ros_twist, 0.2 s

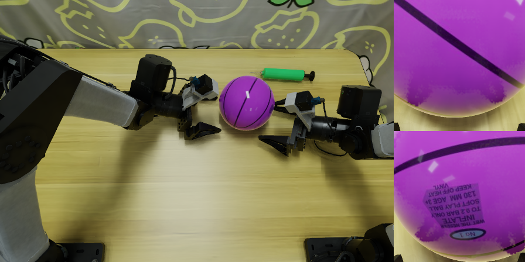R 301 -163 35, 32 87 -36, 93 -36 -3, 94. L 328 -29 29, 2 -92 -39, -100 -3 3, 93. Camera 56 33 551, 39 -3 -92, -2 -100 3

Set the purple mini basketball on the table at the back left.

right_twist: {linear: {x: 0.020, y: 0.044, z: -0.005}, angular: {x: 0.02, y: 0.00, z: 0.00}}
right_gripper: {position: 0.095}
left_twist: {linear: {x: -0.001, y: -0.048, z: -0.008}, angular: {x: 0.01, y: 0.01, z: 0.01}}
left_gripper: {position: 0.094}
